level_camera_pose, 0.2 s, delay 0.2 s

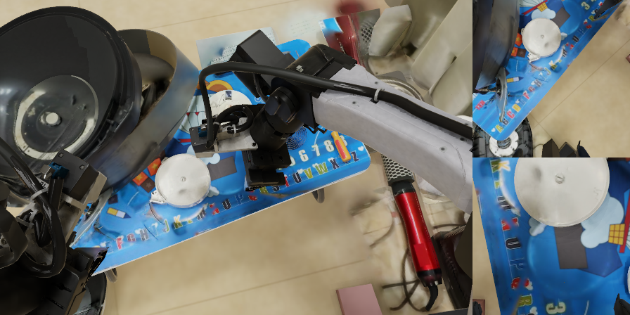R 12 618 234, -37 92 -10, -20 3 98, 92. L -162 422 61, 24 88 41, 88 -1 -48, 34. Camera 703, 0 93 36, 100 0 0
R503655308463592490480503598092 L459605265524588541588499452034

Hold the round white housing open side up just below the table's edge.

R497655308461591485469502595092 L462605264525587542586499450034
